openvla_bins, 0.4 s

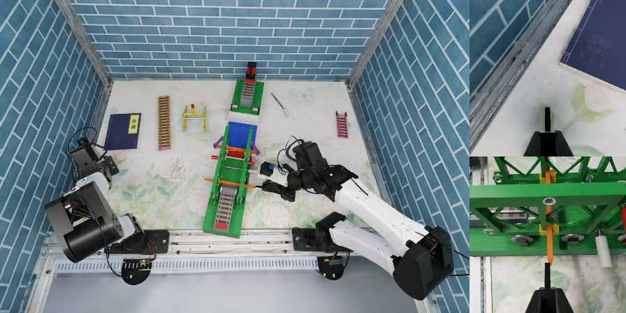R 103 98 823, -72 23 65, 18 -84 50, 13. L -481 34 921, -40 -15 90, 85 -43 31, 14. Camera 890, 2 -49 -87

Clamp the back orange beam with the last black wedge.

128 128 128 128 128 128 0 150 126 117 109 156 175 0
